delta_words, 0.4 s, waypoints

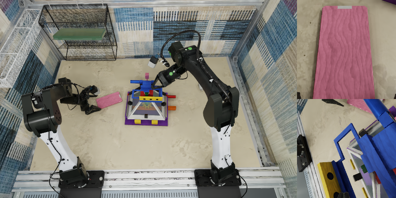R 13 686 472, -74 64 -19, 39 65 65, 0. L -306 866 495, 66 70 26, 37 -1 -93, 92. Camera 898, -2 86 51, 100 2 0

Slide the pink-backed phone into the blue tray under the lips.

L right 13 down 17 away 8 ccw 1 tipleft 1 open 1
